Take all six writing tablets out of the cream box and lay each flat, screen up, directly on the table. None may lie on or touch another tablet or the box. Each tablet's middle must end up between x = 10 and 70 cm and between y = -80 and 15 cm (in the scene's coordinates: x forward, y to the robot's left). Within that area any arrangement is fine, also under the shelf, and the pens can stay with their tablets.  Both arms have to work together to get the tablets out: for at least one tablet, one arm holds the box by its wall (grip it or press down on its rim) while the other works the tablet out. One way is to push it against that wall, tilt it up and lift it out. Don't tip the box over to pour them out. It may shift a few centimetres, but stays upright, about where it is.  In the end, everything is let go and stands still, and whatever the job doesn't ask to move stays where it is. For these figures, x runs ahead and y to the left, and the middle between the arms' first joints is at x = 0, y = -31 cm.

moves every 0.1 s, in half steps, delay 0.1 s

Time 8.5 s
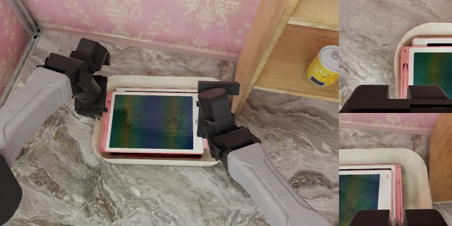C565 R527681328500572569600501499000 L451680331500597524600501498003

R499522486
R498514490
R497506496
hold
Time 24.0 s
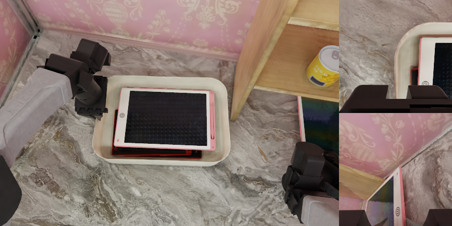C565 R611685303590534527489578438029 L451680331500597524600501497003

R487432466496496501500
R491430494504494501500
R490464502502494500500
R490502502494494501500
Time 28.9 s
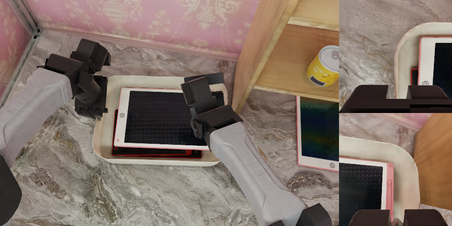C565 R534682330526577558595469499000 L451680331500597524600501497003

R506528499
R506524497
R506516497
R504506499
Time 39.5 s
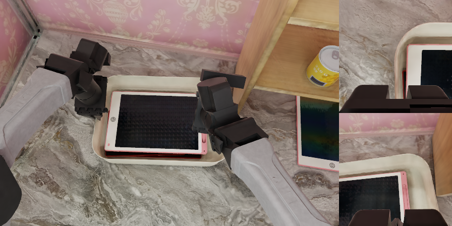C565 R522671327496575566599511494000 L451680331500597524600501497003

R567558508489492453500
R543560502492496471500
R524560499495498485500
R507548495497498493500
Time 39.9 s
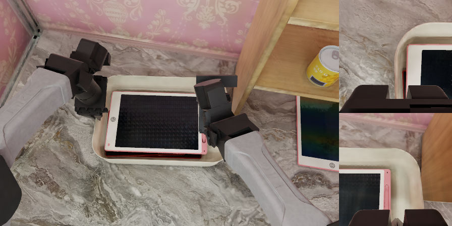C565 R530679329508577564600492497000 L451680331500597524600501497003

R505552483493498493500
R506548477490498492500
R506540477488498492500
R506532477490496492500
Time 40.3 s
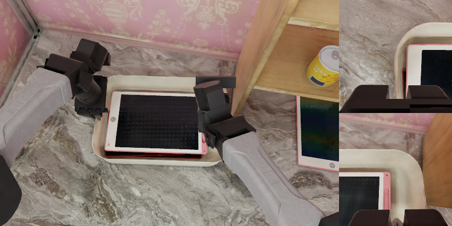C565 R530682331509575565600492496000 L451680331500597524600501497003

R504528479491496494500
R504526479491496494500
R504526479491496494500
R502524479493498493500
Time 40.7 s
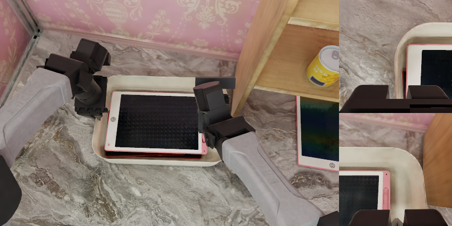C565 R530683330509576564600491497000 L451680331500597524600501497003

R503518483493498495500
R502510491
R499504496
hold
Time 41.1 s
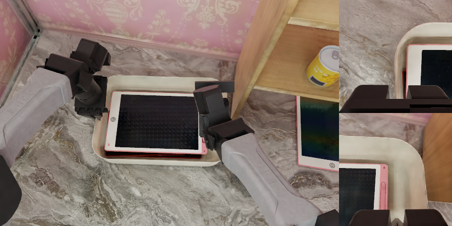C565 R531686328511578562599488497000 L451680331500597524600501497003

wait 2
R497512493496500501500
R495524487492500502500
R488524488495500505500
R476518492500500510500
R463506499505502515500
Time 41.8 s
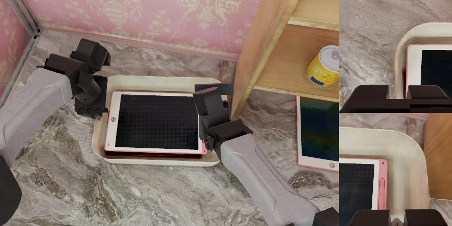C565 R532688327512579560599487498000 L451680331500597524600501497003

R452496505508502521500
R444486507513500524500
R444478507515498524500
R455478500510498519500
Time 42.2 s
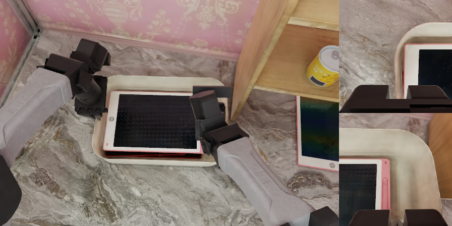C565 R528690328509577563600492496000 L451680331500597524600501497003

R458474496505496517500
R458474496505496515500
R458474496505496515500
R458474496505494515500
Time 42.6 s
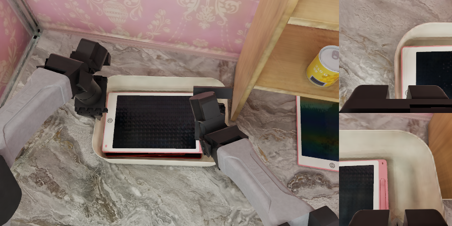C565 R528690328509576564600493494000 L451680331500597524600501497003

R458474496505494515500
R460474495505494515500
R463474499505494513500
R466476502504494511500
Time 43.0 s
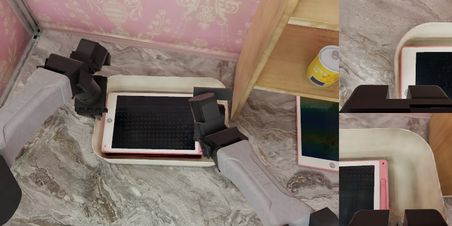C565 R527690327508577564600495494000 L451680331499597524600501497003

R473476505504494509500
R475476507506496509500
R477478506505496507500 L506500499
R481478508505496507500 L506500499
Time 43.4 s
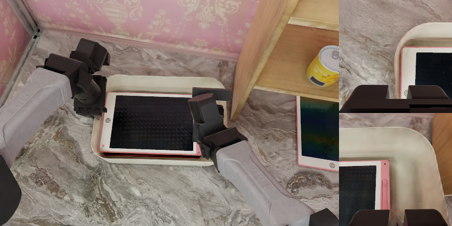C565 R526690327506577564600497495000 L450680331498597525600502498003

R483480507505496505500 L508500498
R483480507505496505500 L508500498
R485482507505498505500 L508500498
R489484506 L508500498
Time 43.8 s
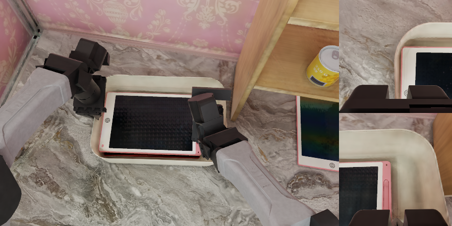C565 R525689327504576565600499495000 L450680331498597525600503497003

R497490505 L510500498
R497490505 L510500498
R497490505 L510500498
R497490505 L510500498
R497490505 L510500498
R497490505 L508500498
R497492505 L508500498
R497492505 L508500498
R497492505 L508500498
R497492505 L508500498
R484474499508500519500 L508500498
R468458494515500538500 L508500498
R466450490521502555500 L508500498
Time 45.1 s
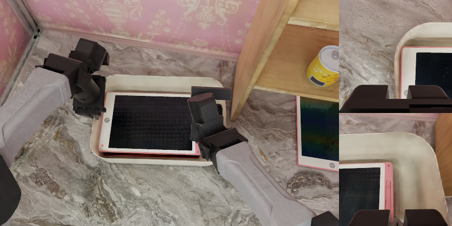C565 R524687327502574567600502495000 L450680331498597525600503498003

R467454486516502564500 L510500498
R468460480513500567514 L513500495
R471466475507500568507 L515500495
R472472473500498563510 L515500495
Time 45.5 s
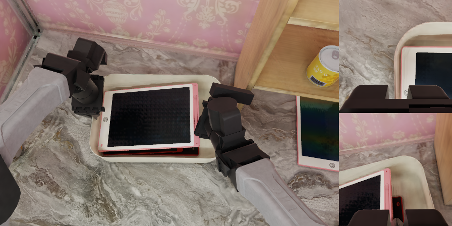C565 R522675329488559580596528494000 L449680332497597525600503499003

R470478469493496558500 L517500495499504496496
R482494469484496552515 L517500495499504496496
R490512471478498547509 L517500495499504496496
R500528478473502542513 L513500495
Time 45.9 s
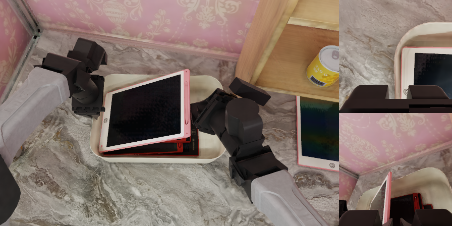C565 R514655329466539585578563503016 L449680331498597524600502499003

R507538482473504540508 L510500498
R508540488473508538513
R509542494472510536508
R511542502474514535512 L493500503
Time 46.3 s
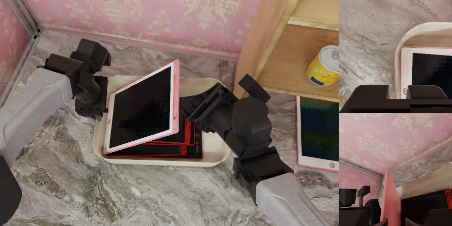C565 R506646327451529582557582505032 L453680330502597524600499497002

R510534510479518537507 L481500506501498506498
R508534519479522537512 L469500510502496510498
R509540527476524535507 L467500510502496510498
R504550530476524533512 L467500510502496510498
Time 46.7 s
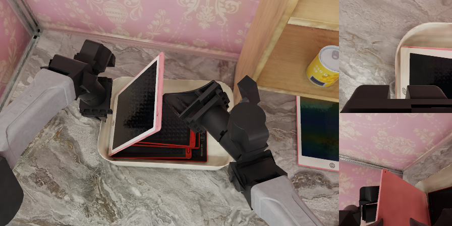C565 R498637324441516579534594507048 L456680330505597523600496496002

R499562535477522531507 L469500510502496510498
R537570544476524513500 L475500509502496510498
R573570551475526497500 L475500509502496510498
R586574557477530488500 L477500508503496507498
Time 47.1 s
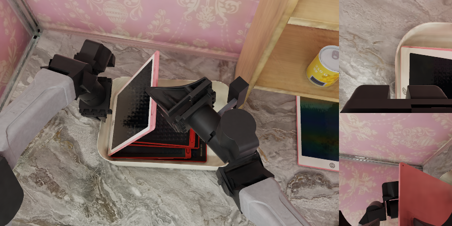C565 R490629321436504577515599507057 L455680330504597523600497496002

R580564556483530487500 L483500507503496506498
R573552553490530490500 L489500506
R571550552492528489500 L493500503
R571548552492528489500 L494500503
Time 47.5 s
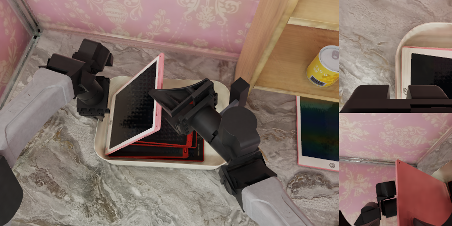C565 R492632322436509576516599502057 L453680330501597523600500496002

R571548552492528489500 L496500503
R562546547492526489500
R542538537496522491500
R523534524497516493500
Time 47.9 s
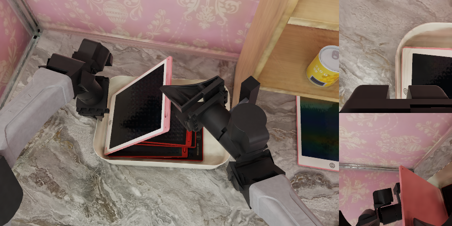C565 R497633325440511579517599499057 L452680330500597524600500496002

R511532516497510494500
R506530511495506497500
R503528507495504497500
R500520502 L504500497
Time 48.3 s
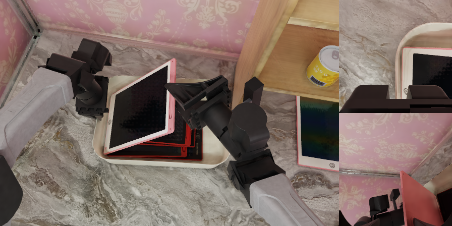C565 R500636328446513583520598498057 L452680331500597524600501497003

R500512498 L504500497
R499508496 L504500497
R497506496 L504500497
R497504496
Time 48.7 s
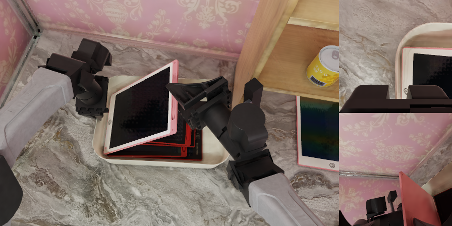C565 R501637328447514584521598497057 L452680331500597524600501497003

R497502496 L504500497
R497502496 L504500497
R497502496
hold
hold
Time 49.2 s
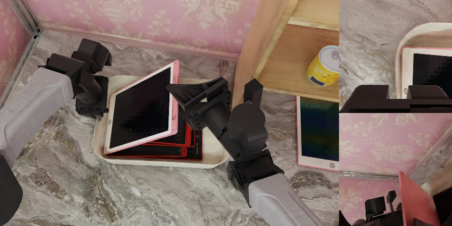C565 R501638328447514584521598497057 L452680331500597524600501497003

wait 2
R491528504502500479493
R485558509506502456493
R484572511505502442490
R478562512508500437493
R482520512512498445491
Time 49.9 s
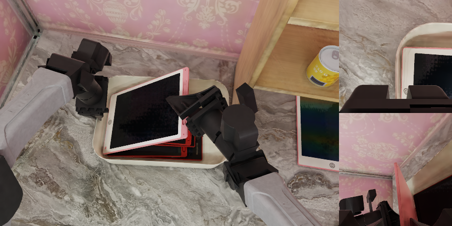C565 R501649328451527583537593492045 L452680331500597524600501497003

R491486516515498452495 L504500497
R488478512514498467487 L505500495
R488474510512498479491 L505500495
R486470511510498490487 L503500495
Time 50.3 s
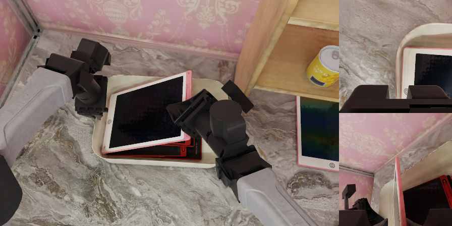C565 R502657327458541581561579492026 L451680331499597525600502498003

R481466510509500496492 L503500495
R481464510510500500480 L503500495
R481466510508500500487 L504500497
R483470507508500498493 L504500497
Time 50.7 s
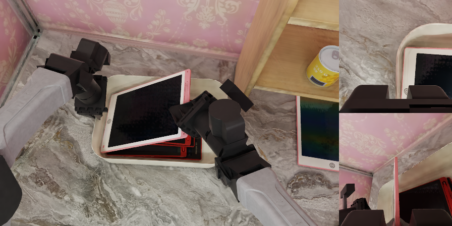C565 R501656327458540581562578494006 L451680331499597525600502498003

R489482506506500497495 L504500497
R491482506506500497495
R493486505506500497495 L504500497
R496468503508502500495
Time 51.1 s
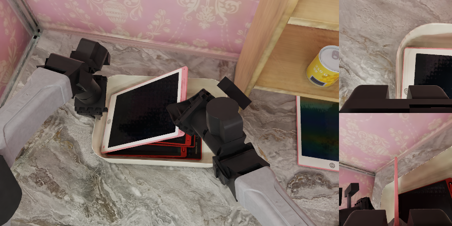C565 R500654328457539581563578495004 L451680331499597525600502498003

R500448502511502504495
R520418498509508506495 L504500497
R540386494510514508495 L504500497
R566344481511520506495
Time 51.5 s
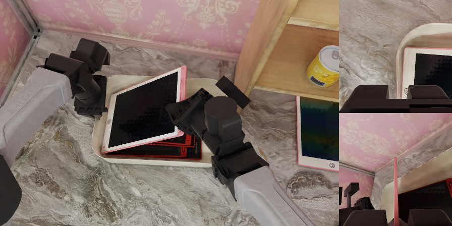C565 R500654327458541581564577494004 L451680331500597524600501498003

R588308473515526505495
R597288453521528502495 L496500503
R601282442526528499495 L494500503
R586294416526524497495 L496500503
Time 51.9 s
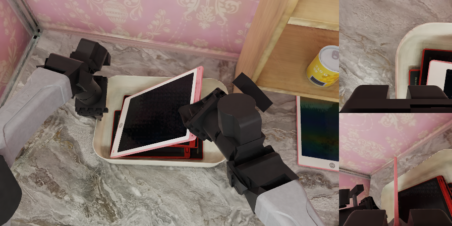C565 R509640319469548582568572484004 L452680331501597523600499498002

R568310395522518498495 L496500503
R535340377518510501495
R505360365519502503495
R467390362518494507495 L496500503
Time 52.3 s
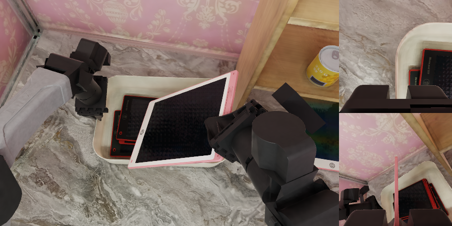C565 R518620301479548585573565481004 L452680331501597523600499498002

R451414363514492510495
R432448377510490512495
R422480389507492513495
R409516409502492512495
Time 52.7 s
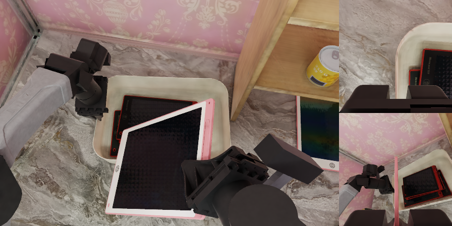C565 R504611278470545584576564494004 L452680331501597524600500498002

R404544427500494508495
R402562454499498506495
R397582475498500500495
R417596492495502495495
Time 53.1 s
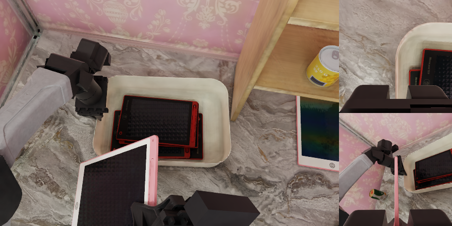C565 R484617265460543581577564504004 L452680331501597524600500498002

R436594498493504493495
R473552505496506501495
R493514507500508508495
R507492507500508512495
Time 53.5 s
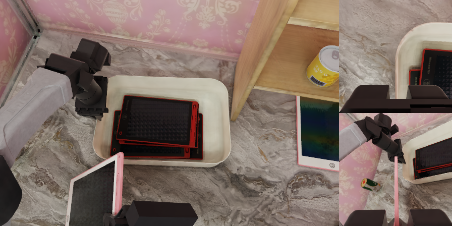C565 R473632263462549579582557504004 L452680331501597524600500498002

R507488507500508512495
R507490505498506513495
R505490503498506513495
R507492503498504511495
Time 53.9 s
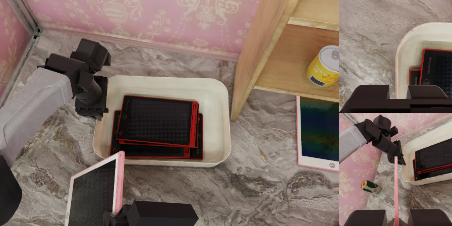C565 R473632263463548580581558503004 L452680331501597524600500498002

R509490502500504508495
R506486501501502506495
R506482499
R504482499
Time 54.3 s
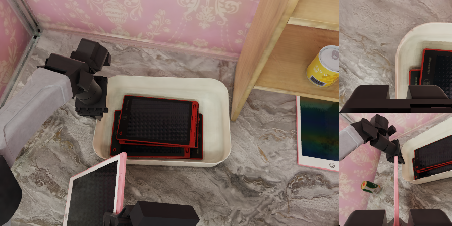C565 R473633263463548580580560501004 L452680331501597524600500498002

R502488502
hold
hold
hold
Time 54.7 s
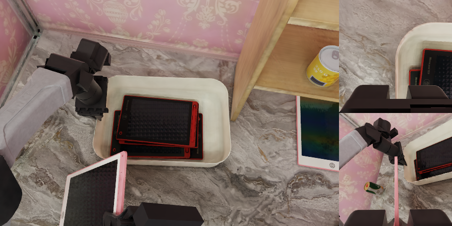C565 R473631263462546580579561502004 L452680331500597524600500498002

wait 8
R481540508495496495495
R465578517492494491495
R465598517490496490495
R477612508489496484495
R492584502491498487495
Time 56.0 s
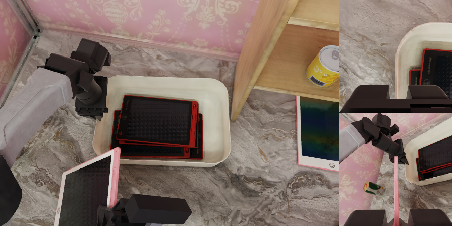C565 R469637266462547579579561502004 L452680331500597524600500498002

R496546501495498493495
R526542497495496497529
R556558493496492499529
R596602490495492497530
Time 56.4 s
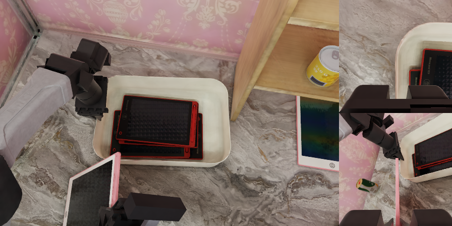C565 R470645267462549578580560501020 L452680331500597524600500498002

R613628486495492497509
R609654483495492495509
R600674481493492493506
R573676476490490492508
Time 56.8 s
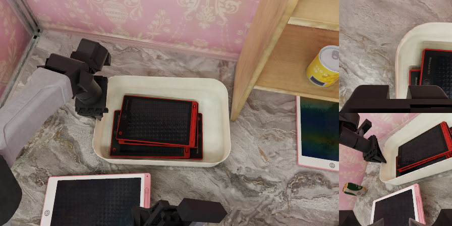C565 R488661269460544581576565502045 L452680331500597524600500498002

R552678474488490488500
R560632472485490485500
R584582472484490481500
R572502484491496487500
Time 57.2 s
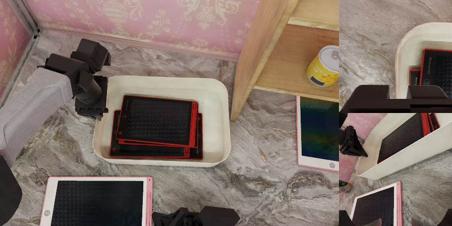C565 R496680268459544579575566502051 L452680331500597524600501498002

R543446490497496494500
R514452489
R500474498
R492494500
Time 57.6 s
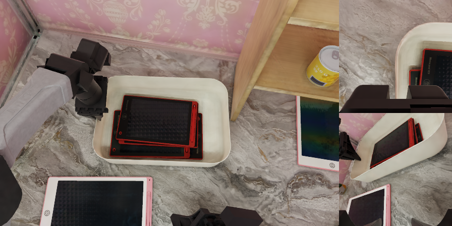C565 R507677267462548579577563499051 L452680331500597524600501498002

R495504497
R496502499
R496502499
R496500501
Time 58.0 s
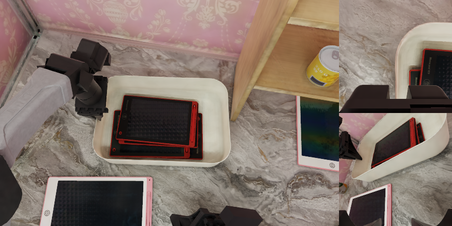C565 R507676266461549578578563499051 L452680331500597524600501498002

R496498501
hold
hold
hold
